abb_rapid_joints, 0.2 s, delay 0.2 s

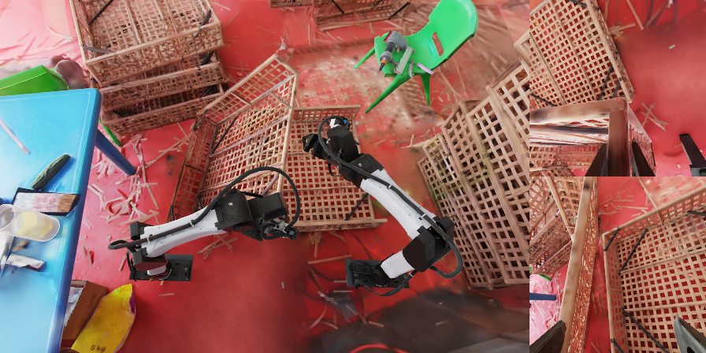R joints 33 97 85 -28 7 45, 420 -146 503, 70 33 -64, -4 -87 -49, 92. L joints -72 108 119 -84 -1 39, 132 22 513, 12 -26 -96, -93 31 -21, 19. Camera -48 19 1314, 38 1 -92, 3 -100 0
T_ROB_R: MoveAbsJ [33.2,97.3,84.6,-27.7,6.8,44.9], vmax, fine, tool0;
T_ROB_R: g_MoveTo 91.8;
T_ROB_L: MoveAbsJ [-71.8,108.0,118.7,-84.4,-1.3,38.8], vmax, fine, tool0;
T_ROB_L: g_MoveTo 18.7;

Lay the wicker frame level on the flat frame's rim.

T_ROB_R: MoveAbsJ [35.4,103.5,91.5,-25.8,6.0,50.3], vmax, fine, tool0;
T_ROB_L: MoveAbsJ [-73.4,115.4,126.3,-85.1,-11.0,39.6], vmax, fine, tool0;
T_ROB_L: g_MoveTo 0.0;
